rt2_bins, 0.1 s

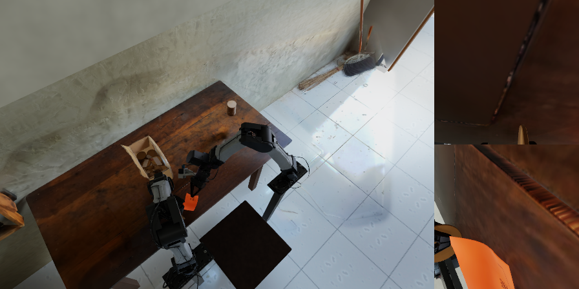R 237 106 12, -25 77 -58, 20 -55 -81, 0. L 195 221 27, -28 -2 -96, 25 -97 -5, 27. Camera -175 300 1147, 41 -35 -84, -65 -76 0

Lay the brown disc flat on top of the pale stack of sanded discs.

0 128 128 128 128 128 128 255 130 128 127 128 130 129 183
